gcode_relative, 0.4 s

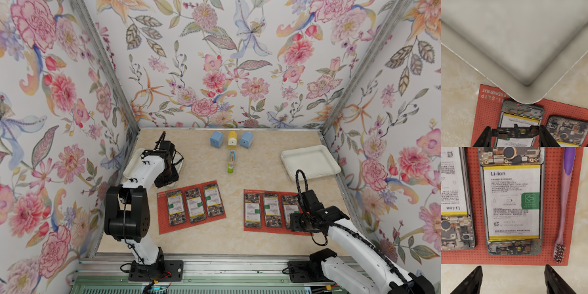R 163 -265 59, 24 -1 -97, -4 -100 0, 57. L 339 307 89, 14 13 -98, 47 -88 -5, 46. Camera -113 67 913, 63 -1 -78, 0 -100 1

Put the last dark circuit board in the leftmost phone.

T1 G91 G1 X0.0 Y0.0 Z0.0 A0.0 B0.0 C0.0 S56.4
T2 G91 G1 X-24.9 Y-12.8 Z-15.7 A0.0 B-0.4 C-6.5 S40.4
